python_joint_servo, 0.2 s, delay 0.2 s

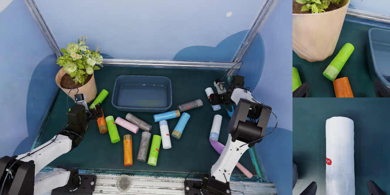R joints -18 122 86 -31 -14 -27, 471 -422 45, 45 10 -89, 19 -98 -2, 73. L joints -12 68 22 18 -16 -15, 342 278 132, 89 9 -44, 15 -98 12, 94. Camera -96 -42 870, 56 4 -82, 5 -100 -1
right.servo_j([-0.311, 2.121, 1.493, -0.544, -0.239, -0.470])
right.gripper.move(0.073)
left.servo_j([-0.209, 1.191, 0.388, 0.314, -0.271, -0.270])
left.gripper.move(0.094)

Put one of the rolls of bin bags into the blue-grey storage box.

right.servo_j([-0.282, 2.204, 1.508, -0.434, -0.230, -0.456])
right.gripper.move(0.072)
left.servo_j([-0.844, 1.085, 0.584, -0.566, -0.628, -0.883])
